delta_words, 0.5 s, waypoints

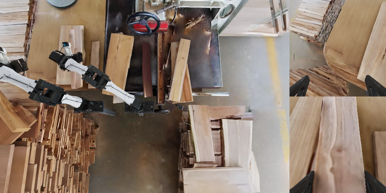R -506 1038 492, -5 71 71, 99 -5 12, 82. L -740 828 322, -33 82 47, 91 15 38, 95. Camera 1087, 0 98 17, 100 0 0

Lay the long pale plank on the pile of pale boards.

R right 2 up 72 away 7 tipaway 5 cw 2 tipleft 4 close 41 L right 0 tipaway 0
